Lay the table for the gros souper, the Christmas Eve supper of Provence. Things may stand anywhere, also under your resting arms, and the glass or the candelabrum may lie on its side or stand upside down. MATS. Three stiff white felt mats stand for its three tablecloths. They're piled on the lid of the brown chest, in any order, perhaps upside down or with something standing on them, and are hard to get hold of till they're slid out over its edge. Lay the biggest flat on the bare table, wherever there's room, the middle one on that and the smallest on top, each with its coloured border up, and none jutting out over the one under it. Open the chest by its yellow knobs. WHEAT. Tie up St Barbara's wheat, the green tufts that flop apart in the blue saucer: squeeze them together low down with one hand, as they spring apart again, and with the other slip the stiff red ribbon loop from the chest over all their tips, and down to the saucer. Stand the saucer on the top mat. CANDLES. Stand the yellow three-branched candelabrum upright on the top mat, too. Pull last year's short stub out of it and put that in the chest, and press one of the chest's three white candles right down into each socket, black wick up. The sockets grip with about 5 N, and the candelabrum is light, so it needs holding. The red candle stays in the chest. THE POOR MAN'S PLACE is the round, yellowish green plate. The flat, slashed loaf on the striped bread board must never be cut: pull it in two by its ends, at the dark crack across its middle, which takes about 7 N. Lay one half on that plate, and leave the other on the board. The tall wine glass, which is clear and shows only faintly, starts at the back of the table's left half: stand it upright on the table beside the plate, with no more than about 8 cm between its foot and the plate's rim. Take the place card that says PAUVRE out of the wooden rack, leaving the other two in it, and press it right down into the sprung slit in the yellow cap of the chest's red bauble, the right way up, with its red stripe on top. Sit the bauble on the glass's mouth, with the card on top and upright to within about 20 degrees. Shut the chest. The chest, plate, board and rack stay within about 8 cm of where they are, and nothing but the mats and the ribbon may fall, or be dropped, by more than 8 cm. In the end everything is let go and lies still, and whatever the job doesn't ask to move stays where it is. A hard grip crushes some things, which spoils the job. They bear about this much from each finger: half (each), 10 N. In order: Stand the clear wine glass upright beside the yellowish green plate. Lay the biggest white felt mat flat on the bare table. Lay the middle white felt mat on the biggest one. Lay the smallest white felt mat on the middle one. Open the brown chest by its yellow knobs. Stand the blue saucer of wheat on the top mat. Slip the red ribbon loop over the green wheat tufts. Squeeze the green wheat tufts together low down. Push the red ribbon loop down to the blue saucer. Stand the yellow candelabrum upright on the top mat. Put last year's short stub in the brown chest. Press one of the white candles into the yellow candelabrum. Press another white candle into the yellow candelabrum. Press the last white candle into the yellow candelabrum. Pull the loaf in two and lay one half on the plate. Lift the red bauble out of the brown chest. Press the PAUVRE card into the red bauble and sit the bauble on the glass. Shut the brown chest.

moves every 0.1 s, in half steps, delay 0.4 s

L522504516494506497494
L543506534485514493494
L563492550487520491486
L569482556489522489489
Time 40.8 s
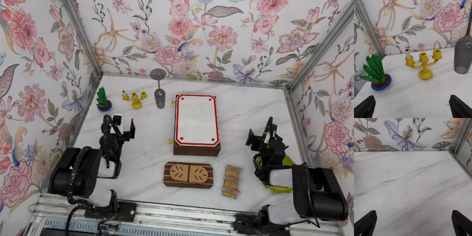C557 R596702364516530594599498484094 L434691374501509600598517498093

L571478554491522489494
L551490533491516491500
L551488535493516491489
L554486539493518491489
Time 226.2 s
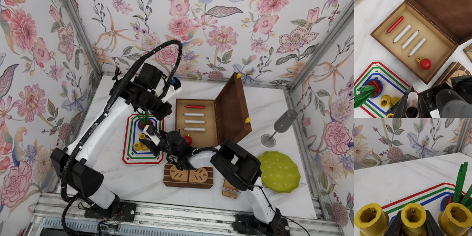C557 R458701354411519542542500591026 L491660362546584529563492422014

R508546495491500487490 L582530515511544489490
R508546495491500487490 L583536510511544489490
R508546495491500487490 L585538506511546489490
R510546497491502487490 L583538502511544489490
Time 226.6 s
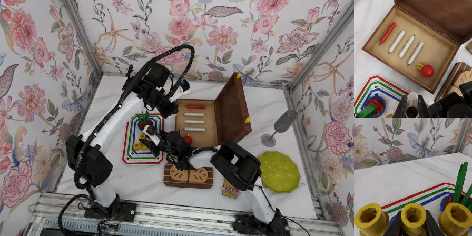C557 R458701354411519542542500591026 L498667368550583523549495413014

R510546497491502487490 L584544496509546491490
R510546497491500487490 L581546491509546491490
R510546497491500487490 L581546489509544491490
R508546495491500487490 L581550481507544491490
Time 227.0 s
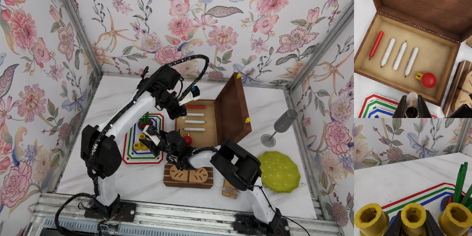C557 R458701354411519542542500591026 L506674369552584517534497406014

R507546493491500487490 L580552479505542491490
R507546493491500487490 L580554475505542491490
R508546495491500487490 L578558471503538492490
R508546495491500487490 L575558467499536494490
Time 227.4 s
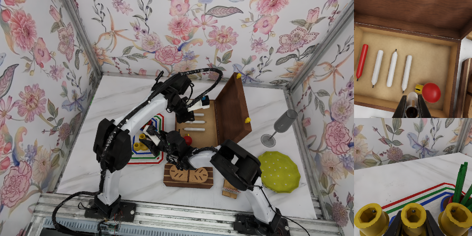C557 R458701354411519542542500591026 L516684369553584509516500401014

R508546495491500487490 L569552468497532494490
R508546495491500487490 L556534475497524492490
R508546495491500487490 L544530476497520490490
R508546495491500487490 L538526478497518490490
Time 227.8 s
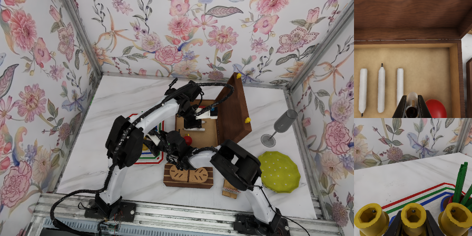C557 R458701354411519542542500591026 L526697366551586500496502400014

R508546495491500487490 L538528480497518490490
R508546495491500487490 L538528476495518490490
R508546495491500487490 L534520479495514490490
R508546495491500487490 L528514481495512490490
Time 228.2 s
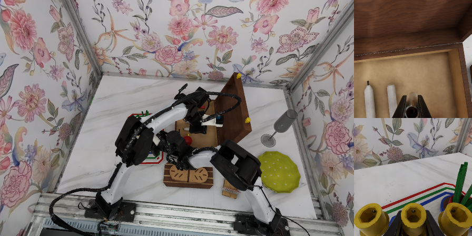C557 R458701354411519542542500591026 L532704363549587495486503401014

R508546495491500487490 L527510484495510488490
R510546497491502487490 L525514486495508488490
R508546497491502487490 L523516484495508490490
R510546497491500487490 L520520480493508491490
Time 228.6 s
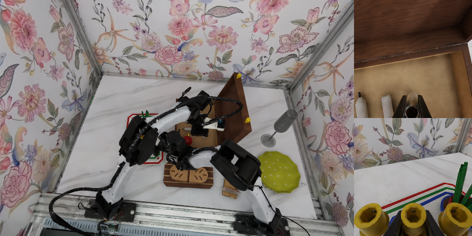C557 R458701354411519542542500591026 L534709362548587493481502402014

R508546497491500487490 L516524478491506493490
R508546495491500487490 L514522477491506493490
R507546493491500487490 L514522475489506495490
R508546495491500487490 L514518475489506495490
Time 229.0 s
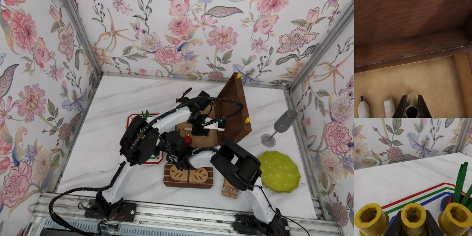C557 R458701354411519542542500591026 L535710363549587494480505402014

R508546495491500487490 L514516475489506495490
R508546495491500487490 L514514477489506493490
R508546495491500487490 L514512477491506493490
R508546495491500487490 L510512479491506495490
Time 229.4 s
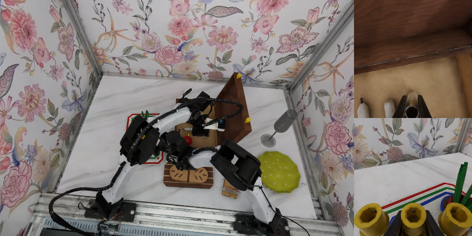C557 R458701354411519542542500591026 L536711363550587494479505402014

R508546495491500487490 L507510483494504497490
R508546495491500487490 L503504492
R508546495491502487490 L501504494
R510546497491502487490 L498504496
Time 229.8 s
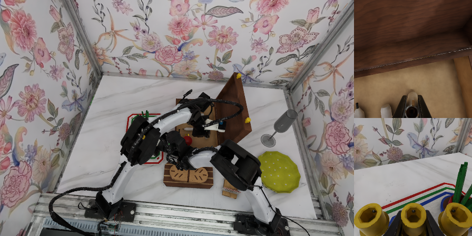C557 R458701354411519542542500591026 L537712362551586492478504402014

R510546497491502487490 L498504496
R508546495491500487490 L498504496
R508546495491500487490 L498504496
R510546497491500487490 L498504496
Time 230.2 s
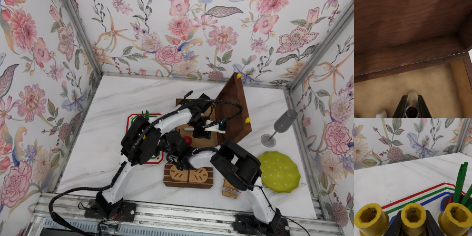C557 R458701354411519542542500591026 L538712361552585490477502403014

R510546497491500487490 L498504498
R508546495491500487490 L498504498
R507546493491500487490 L498504498
R507546493491500487490 L498504496
R508546495491500487490 L498504498
R508546495491500487490 L498502496
R510546497491502487490 L500502496
R508546495491500487490 L500500496500502500514
R510548497491500487490 L500500496500502500507
R510546497491500487490 L497498494498502502520
R508546495491500487490 L496488500500500500513
R507546493489500487490 L488466505500498500509
R507546493491500487490 L483446508500498502500
R508546495491500487490 L476426518505494506500
